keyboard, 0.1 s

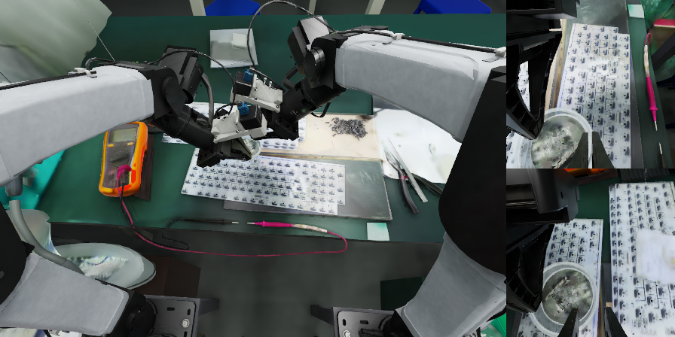R -9 415 306, -68 73 0, 8 7 99, 23. L -33 422 250, 70 72 -5, -6 -1 -100, 5. Camera 530, -4 89 46, 100 4 0

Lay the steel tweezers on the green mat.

R> d11 r2 s3 L> a14 r1 w4 q3 x5
